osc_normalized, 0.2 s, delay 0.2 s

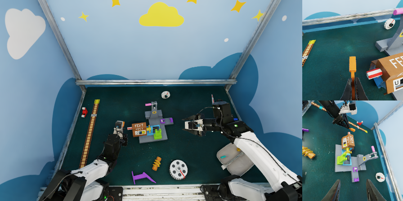R 264 -107 249, 30 81 -50, 85 0 52, 44. L 313 229 108, 93 -9 -37, -13 -99 -7, 5. Camera -112 78 906, 63 -3 -78, -2 -100 2

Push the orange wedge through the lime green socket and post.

[0.029, 0.117, 0.022, -0.056, -0.080, 0.074, 0.03, -0.055, -0.071, 0.087, 0.052, -0.069, -0.146, 1.00]
